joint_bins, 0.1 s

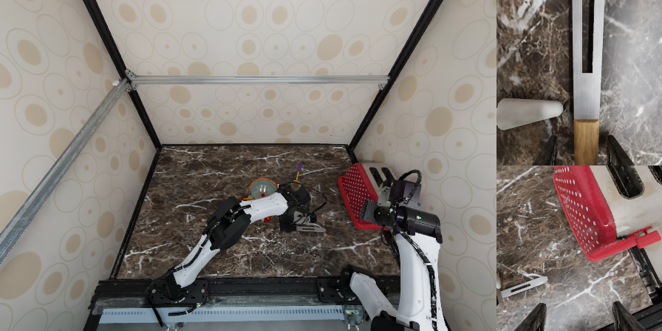R joints -20 50 63 -70 2 3, 195 -380 232, 49 -21 -84, -39 -92 0, 60. L joints -58 134 108 -53 7 34, 240 -127 16, -1 -21 -98, -100 6 0, 41. Camera -120 66 885, 63 -2 -77, -2 -100 1

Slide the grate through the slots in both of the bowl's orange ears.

128 128 128 128 128 128 165 128 128 128 128 128 128 116
